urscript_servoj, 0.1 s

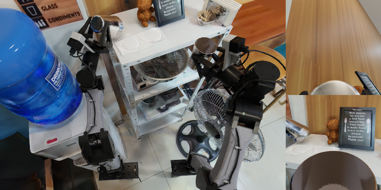R joints -21 66 101 -29 -54 4, 290 -158 65, 83 55 7, 55 -83 0, 63. L joints 9 92 87 62 26 -30, 414 183 103, 56 -37 74, -50 -87 -5, 64. Camera -83 47 458, 50 0 -87, -5 -100 -2
servoj([-0.3618, 1.1588, 1.7705, -0.5045, -0.9402, 0.0688]) # right
rq_move(81) # right
servoj([0.1550, 1.6087, 1.5242, 1.0788, 0.4496, -0.5234]) # left
rq_move(78) # left

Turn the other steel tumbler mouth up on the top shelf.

rq_move(195) # right
servoj([0.1830, 1.5606, 1.4637, 1.0039, 0.4960, -0.5419]) # left
rq_move(86) # left
